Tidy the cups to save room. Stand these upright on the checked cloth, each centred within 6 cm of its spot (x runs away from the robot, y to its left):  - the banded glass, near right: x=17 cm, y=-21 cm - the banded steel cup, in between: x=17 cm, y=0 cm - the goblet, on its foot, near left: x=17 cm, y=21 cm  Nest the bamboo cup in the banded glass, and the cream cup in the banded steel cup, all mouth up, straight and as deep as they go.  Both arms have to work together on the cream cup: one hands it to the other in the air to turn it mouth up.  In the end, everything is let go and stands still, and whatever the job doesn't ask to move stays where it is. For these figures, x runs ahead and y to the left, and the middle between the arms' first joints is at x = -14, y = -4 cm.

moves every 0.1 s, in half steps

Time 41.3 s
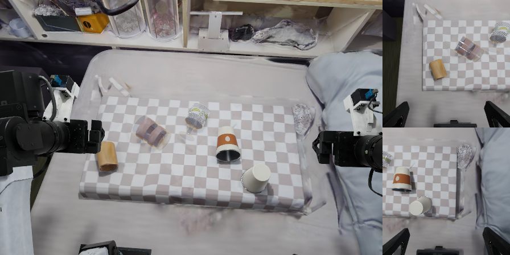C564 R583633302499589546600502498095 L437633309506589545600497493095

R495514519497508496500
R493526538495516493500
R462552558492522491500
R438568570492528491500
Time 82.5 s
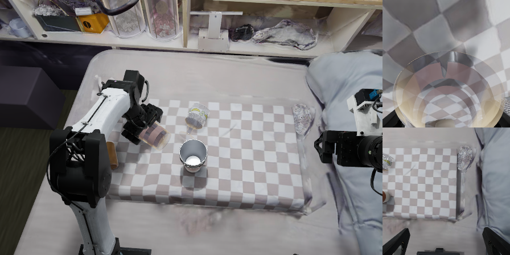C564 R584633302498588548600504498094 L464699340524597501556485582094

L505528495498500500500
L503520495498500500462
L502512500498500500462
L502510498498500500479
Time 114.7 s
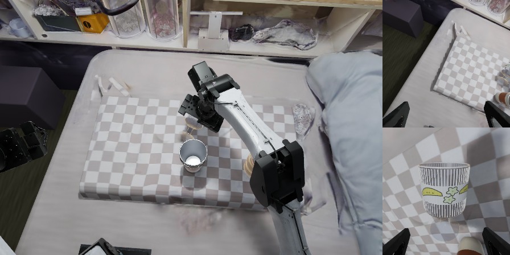C564 R506689347478596517587527460094 L412622299491579560593486533094

R508498519509502494500
R505498515508500497500
R500496512
R497496509
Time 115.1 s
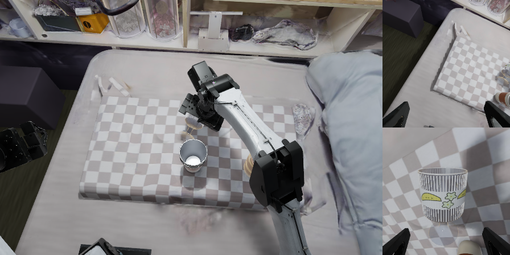C564 R507689348480596519588526460094 L412622299491579560593486533094

R497496509
R497498507
R499498506
R499498506
R499498506
R497498505
R497498505
R499498504
R499498506
R499498506
R499498506
R496506511
R493514518505500503500
R491530528
R490540534
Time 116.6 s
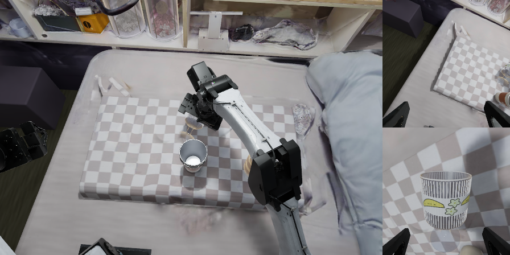C564 R506691350480596520588527461094 L412622299491579560593486533094

R492548534
R494548534
R496540525
R496530523503502504500
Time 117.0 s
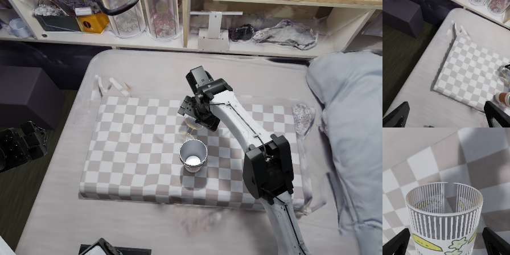C564 R506700353480596520588526460094 L412622299491579560593486533094

R497520517
R498516513
R500510510
R499504508
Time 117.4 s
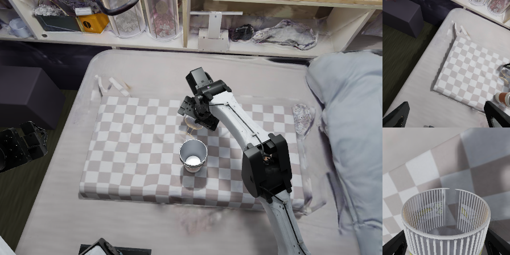C564 R505702355480596521588527460094 L412622299491579560593486533094

R501504504
R500504502
R500506502
R502506502
R500506502
R500506500
R502506500
R500506500
R502506500
R502506500
R502506500
R502506500498500500460
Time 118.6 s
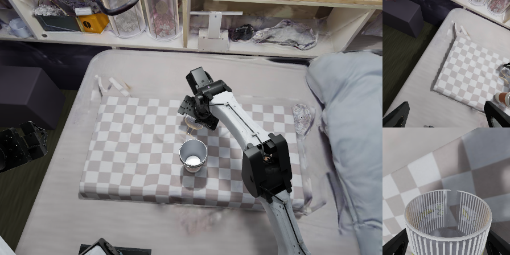C564 R505702355480596521588528460085 L412622299491579560593486533094

R502506500498500500460
R502506500498500500473
R502504500498500500482
R502504500498500500482
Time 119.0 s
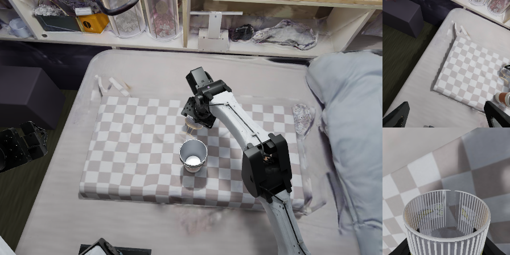C564 R505702355480596521588527460068 L412622299491579560593486533094

R502504500498500500482
R501472492
R499440484498502502490
R478416504512496508490
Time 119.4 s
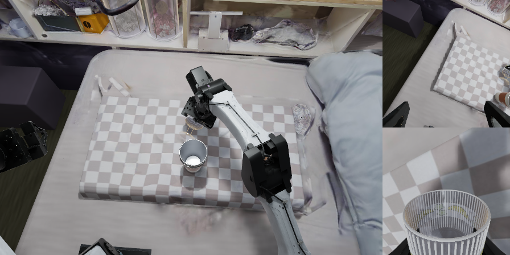C564 R506701355480596520588526460068 L412622299491579560593486533094

R458398526525490516490
R426382538543480523490
R397370537556468526490
R370358522568458528490
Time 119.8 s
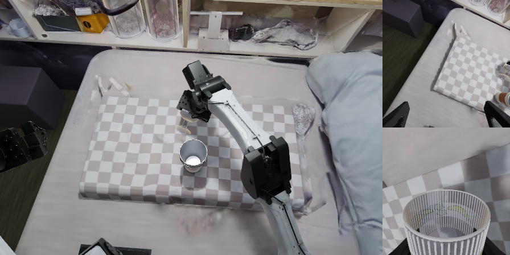C564 R499693359474591531589535471068 L412622299491579560593486533094

R355342510575452531490
R356332502581452530490
R363326505585452531490
R377332496589456529490
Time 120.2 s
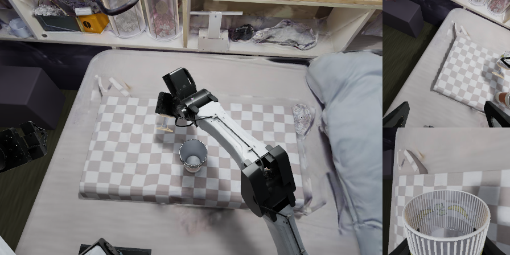C564 R479681356456577547588547505068 L412622299491579560593486533094

R388338486590460526490
R400344475590466524490
R407342470592468526490
R421346468592474526490
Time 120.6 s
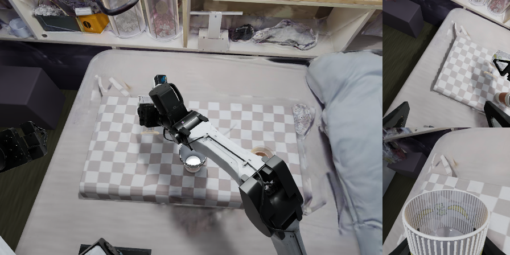C564 R465674350443559557582544537068 L412622299491579560593486533094

R433348465592480526490
R447354463590486526490
R454358460588490527490
R464362456586494527490
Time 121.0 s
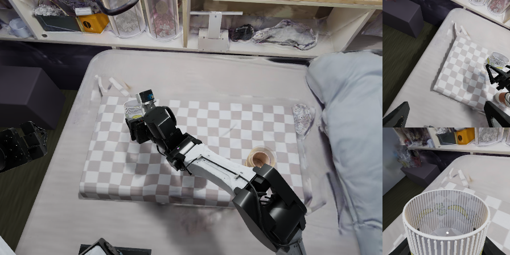C564 R457671342435538566576530558068 L412622299491579560593486533094

R469364453585496529490
R477368449581498530490
R482372446579500532490
R486384444574500535490
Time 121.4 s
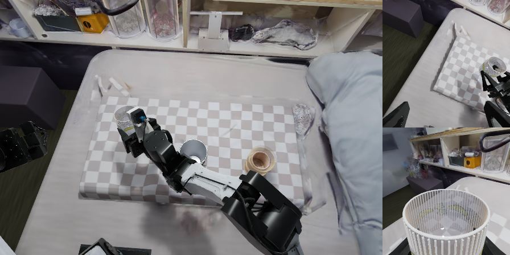C564 R452667334431515571573514567068 L412622299491579560593486533094

R489402439570502536490
R491442439559500532490
R493476436550500528490
R494506444538498521490
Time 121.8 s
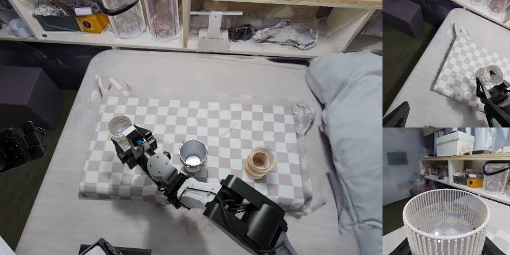C564 R449668326430494571571503571068 L412622299491579560593486533094

R495518452530498519490
R500518465522498518490
R504514477515498518490
R507502484511500516490
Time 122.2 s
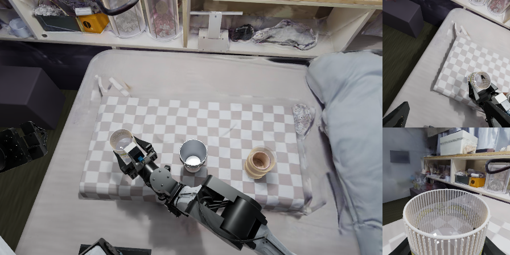C564 R448680322429491570570499571068 L412622299491579560593486533094

R506492487511498516490
R504500487508498511490
R502512487503498506490
R500516490500498502490
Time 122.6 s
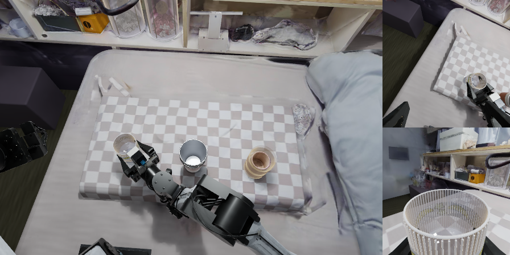C564 R449686322429492570570498571068 L412622299491579560593486533094

R500512490500498500490
R498502490
R498502490
R500500490
R498500490
R498500490
R498500490
R500500490
R498500490
R500502490
R500500490
R498500490
R498502490
R498500490
R500500490500498502528
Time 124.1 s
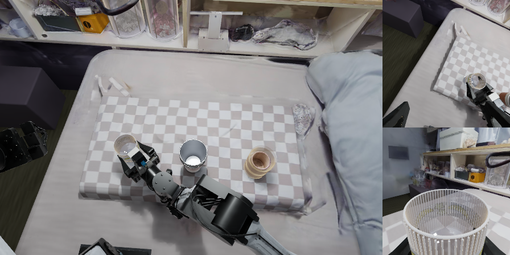C564 R449687322429493570570498571070 L412622299491579560593486533094

R500498490500498502528
R500498490500498502521
R500496490
R500494488
R502494487
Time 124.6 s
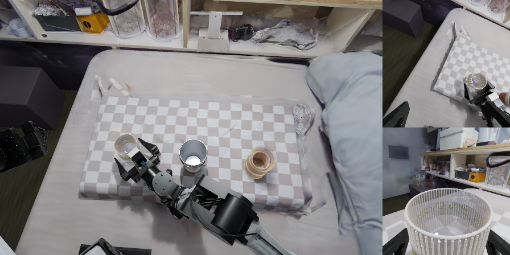C564 R449687322429493570570498571094 L412622299491579560593486533094

R507486484
R515474481
R524452473500500502500
R530422466
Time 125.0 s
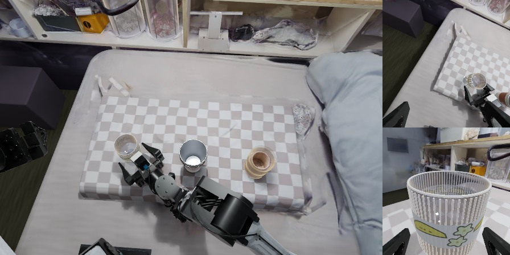C564 R452692319429499570570497571094 L412622299491579560593486533094

R537382457505500505500
R543364447507500505500
R542370450506498491500
R535386455509496480500
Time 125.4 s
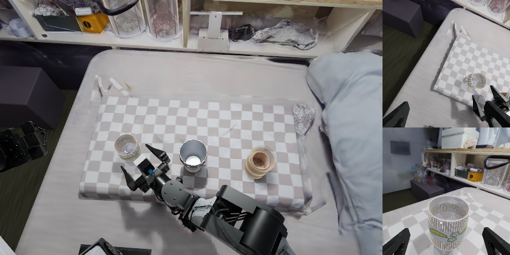C564 R458675311428499569569494572094 L412622299491579560593486533094

R520396478506500479500
R509406494502502479500
R498396500501502506500
R488372502502500534500
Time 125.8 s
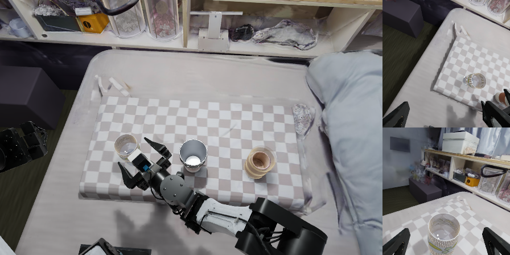C564 R459660310429501570569488571094 L412622299491579560593486533094

R490410502503498538500
R494450501502498534500
R500490500500498522500
R498520500498498513500
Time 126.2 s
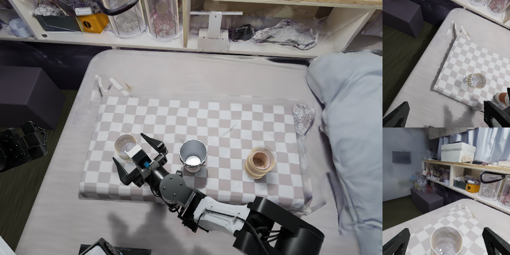C564 R458657311429494570570494571094 L412622299491579560593486533094

R500514500497498509500
R504496497500498510500
R506480497500500512500
R508478497500500512500
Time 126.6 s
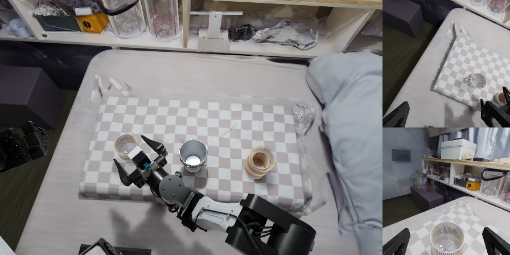C564 R457660311429495570570495571094 L412622299491579560593486533094

R506482497500500510500
R506482497500498510500
R506482497500498510500
R505482495500498510500
R506484497500500510500
R506484497499500508500
R506484497499500508500
R505484495499498508500
R506484497499498508500
R505484495499498508500
R506484497499500508500
R506484497499500508500
R506484497499500508500
R506484497499498508500
R506484497499498508500
R506484497499498508500
R506484497499500508500
R506484497499500508500
R506484497499500508500
R506484497499500508500
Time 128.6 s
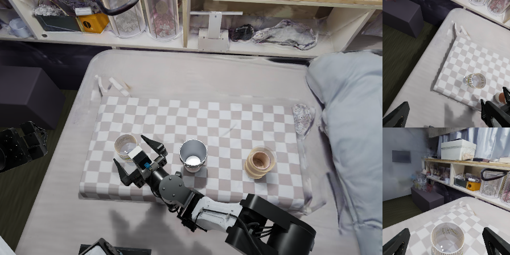C564 R457660311429494570570496571094 L412622299491579560593486533094

R506484497501498508500
